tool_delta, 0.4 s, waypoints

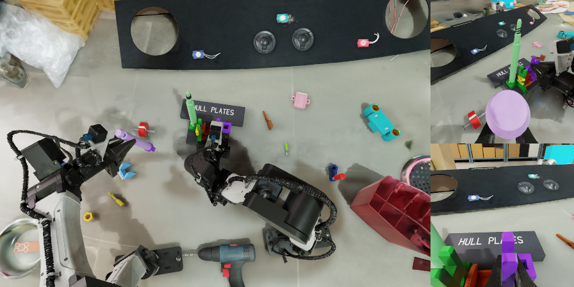R 8 723 288, 17 16 97, 98 1 -18, 12. L -228 604 207, 64 35 68, 73 0 -69, 22. Camera 829, 0 95 31, 100 0 0

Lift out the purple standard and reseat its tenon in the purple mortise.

R505499498503498497488 L500500500500500501478
